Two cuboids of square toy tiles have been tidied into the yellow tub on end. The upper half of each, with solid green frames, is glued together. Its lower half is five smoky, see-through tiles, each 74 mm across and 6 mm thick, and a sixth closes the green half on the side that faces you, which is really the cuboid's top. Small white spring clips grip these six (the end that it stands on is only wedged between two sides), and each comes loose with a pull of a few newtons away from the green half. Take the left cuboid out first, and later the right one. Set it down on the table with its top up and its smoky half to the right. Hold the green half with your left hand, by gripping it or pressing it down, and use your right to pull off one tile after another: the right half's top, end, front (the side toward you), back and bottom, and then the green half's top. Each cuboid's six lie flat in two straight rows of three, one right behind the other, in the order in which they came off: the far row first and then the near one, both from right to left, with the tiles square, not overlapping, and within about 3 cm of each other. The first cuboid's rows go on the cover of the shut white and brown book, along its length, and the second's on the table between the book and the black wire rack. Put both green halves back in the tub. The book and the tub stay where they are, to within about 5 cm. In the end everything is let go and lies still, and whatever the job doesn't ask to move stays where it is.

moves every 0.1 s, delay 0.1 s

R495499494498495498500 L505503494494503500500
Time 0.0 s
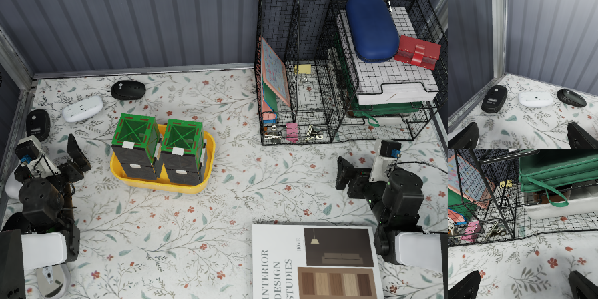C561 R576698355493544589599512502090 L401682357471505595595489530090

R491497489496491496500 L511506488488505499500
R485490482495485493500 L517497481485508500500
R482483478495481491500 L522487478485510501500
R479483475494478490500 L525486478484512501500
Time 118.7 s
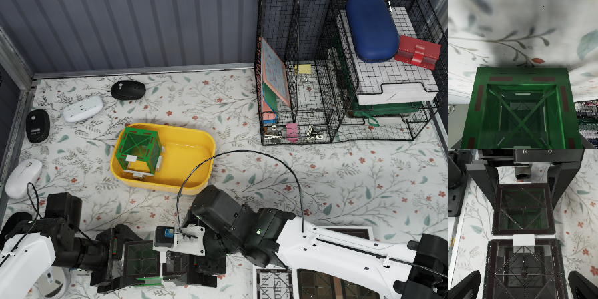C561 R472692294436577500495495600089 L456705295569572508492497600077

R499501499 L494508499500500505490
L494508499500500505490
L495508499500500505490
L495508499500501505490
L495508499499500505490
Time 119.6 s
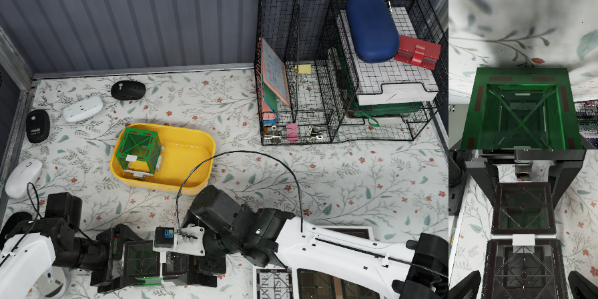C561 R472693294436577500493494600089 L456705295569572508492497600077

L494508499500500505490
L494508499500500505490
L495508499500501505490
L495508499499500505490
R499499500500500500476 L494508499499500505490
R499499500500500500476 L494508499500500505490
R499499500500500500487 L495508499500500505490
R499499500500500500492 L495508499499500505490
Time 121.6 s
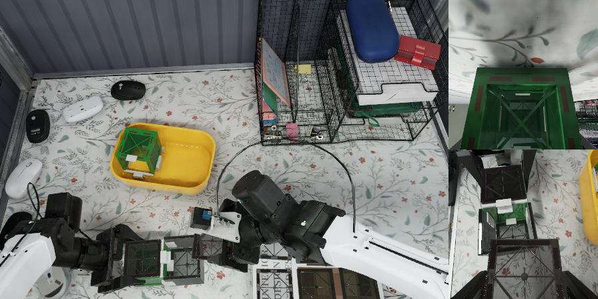C561 R489686301437577510509495599074 L456705295569572508492497600077

R538499530501523502490 L494507499499500505490
R535499531502523503490 L494507499499500505490
R534501531503522503490 L494507499499500505490
R535503531503522503490 L494507499499500505490
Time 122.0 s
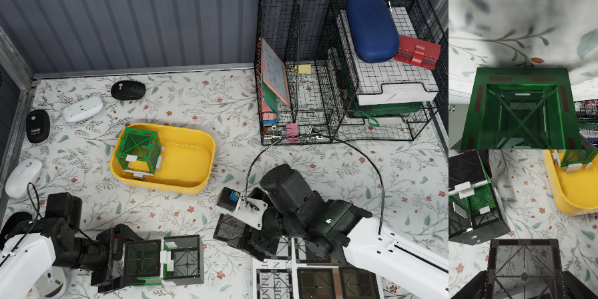C561 R501687310441578523530495595074 L456705295569572508492497600077

R535506531503521503490 L494507499499500505490
R535508530504521503490 L495507499499500505490
R535509530504521503490 L495507499499500505490
R534509529504521502490 L495507499499500505490
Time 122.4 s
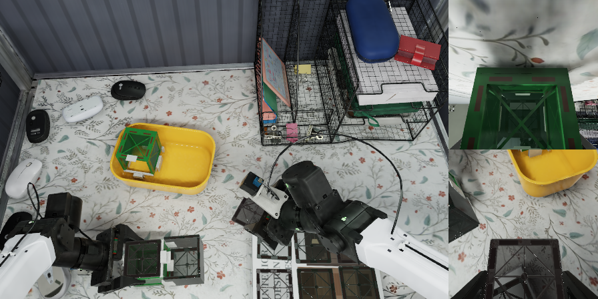C561 R512692319447578534549495587074 L456705295569572508492497600077

R535506531504521503490 L494507499499500505490
R535505532505522503490 L494507499499500505490
R537507532504522503490 L494507499499500505490
R537509531504522503490 L495507499499500505490
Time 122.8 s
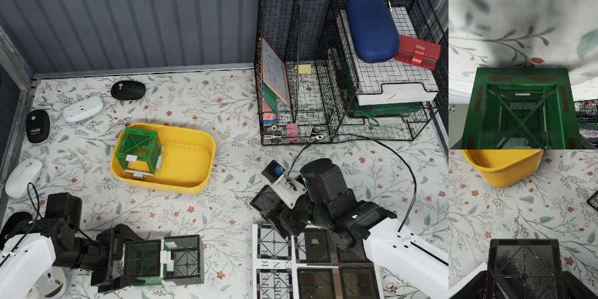C561 R522695327455577545565494576074 L456705295569572508492497600077

R537511531503522503490 L495507499499500505490
R537513530503523502490 L495507499499500505490
R537513529503523502490 L494507499499500505490
R538512530503523502490 L494507499499500505490
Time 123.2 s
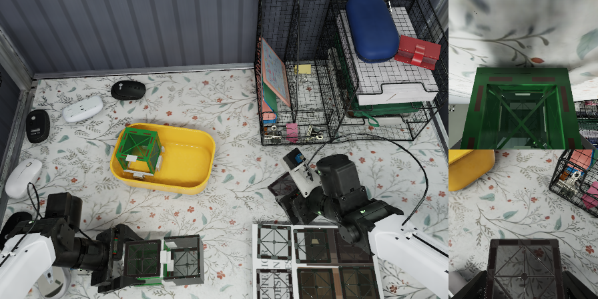C561 R532699335464577553578493562074 L456705295569572508492497600077

R540511531504523502490 L494507499499500505490
R540510530504524502490 L495507499499500505490
R540508530504524502490 L495507499499500505490
R541508529504524502490 L495507499499500505490
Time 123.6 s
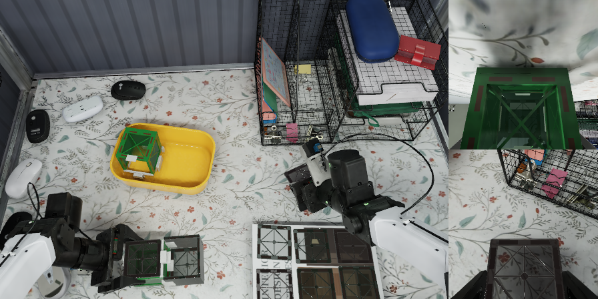C561 R544704345477576560590493543074 L456705295569572508492497600077

R542506530504524502490 L494507499499500505490
R541503532505524502490 L494507499499500505490
R529496526506518502490 L494507499499500505490
R526494526507516502490 L495507499499500505490
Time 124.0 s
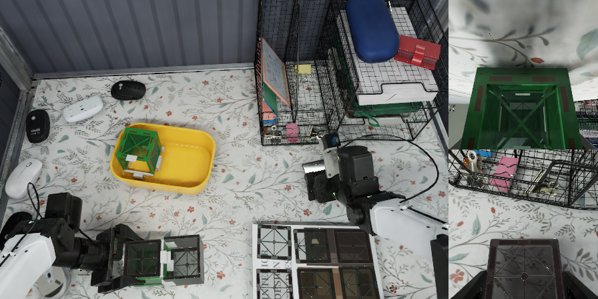C561 R556710352490578562597494523074 L456705295569572508492497600077

R525494523507515502490 L495507499499500505490
R527496523506516501490 L495507499499500505490
R522495518505513501490 L494507499499500505490
R517497515505510501490 L494507499499500505490
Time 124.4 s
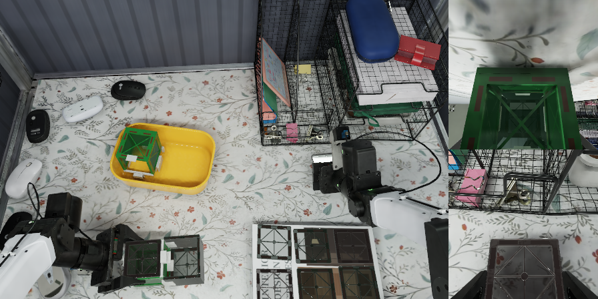C561 R561711357497576565599494512074 L456705295569572508492497600077

R514500512505508501490 L494507499499500505490
R513503511505507501490 L495507499499500505490
R513503510505507501490 L495507499499500505490
R511498509505506501490 L495507499499500505490
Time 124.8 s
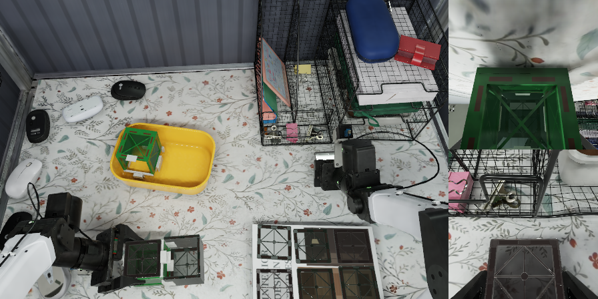C561 R564713359500576565600494507074 L456705295569572508492497600077

R511498507505505501490 L494507499499500505490
R510500505504505500490 L494507499499500505490
R510503503503504500490 L494507499499500505490
R509505501502504500490 L495507499499500505490
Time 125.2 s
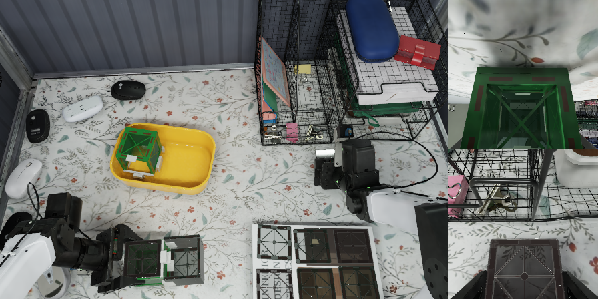C561 R564714361501575566600494505074 L456705295569572508492497600077

R509502501502504500490 L495507499499500505490
R509500500503504500490 L495507499499500505490
R509500499502504500490 L494507499499500505490
R509500499502504500490 L494507499499500505490
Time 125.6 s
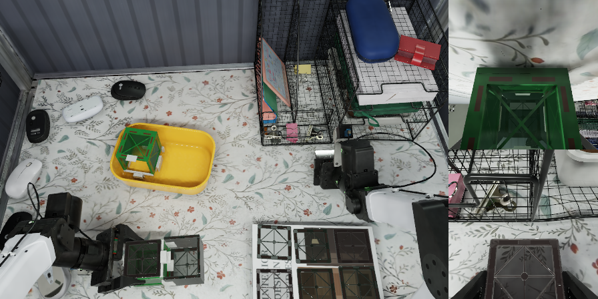C561 R564715361501575567600494505074 L456705295569572508492497600077

R509501499501504500490 L494507499499500505490
R509501498501504500490 L495507499499500505490
R508501498501503500490 L495507499499500505490
R506501499 L495507499499500505490
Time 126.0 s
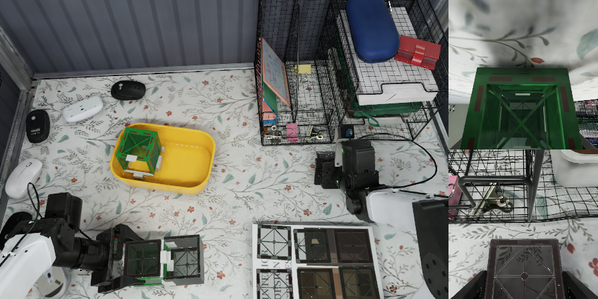C561 R565715361502574567600494503074 L456705295569572508492497600077

R503500499 L494507499499500505490
L494507499499500505490
L494507499499500505490
L495507499499500505490
